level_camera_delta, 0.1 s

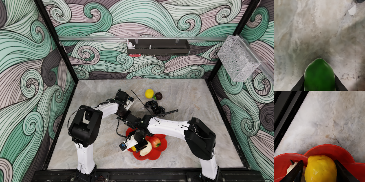R -16 836 283, -28 94 -19, -55 0 83, 62. L -77 860 505, 19 94 29, 83 0 -55, 42. Camera 883, 0 76 64, 100 0 0

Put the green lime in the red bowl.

R500484501501500500501 L500500500500500500458
